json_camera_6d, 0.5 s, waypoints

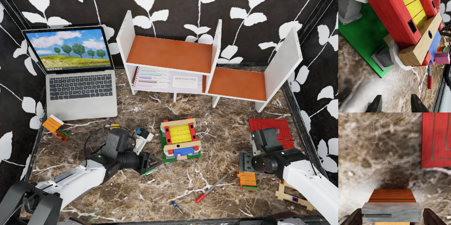R 306 194 779, 2 27 96, 100 7 -4, 76. L -49 179 764, 79 16 60, 59 8 -80, 38. Camera 818, 1 -49 -87
{"right": {"position": [0.306, 0.194, 0.779], "rotation": [0.078, -0.961, 0.264, 0.997, 0.071, -0.036], "gripper": 0.076}, "left": {"position": [-0.049, 0.179, 0.764], "rotation": [0.171, -0.985, 0.032, 0.595, 0.078, -0.800], "gripper": 0.038}}

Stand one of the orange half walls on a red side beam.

{"right": {"position": [0.306, 0.196, 0.806], "rotation": [0.066, -0.966, 0.249, 0.998, 0.063, -0.021], "gripper": 0.076}, "left": {"position": [-0.049, 0.178, 0.764], "rotation": [0.170, -0.985, 0.030, 0.595, 0.079, -0.800], "gripper": 0.038}}
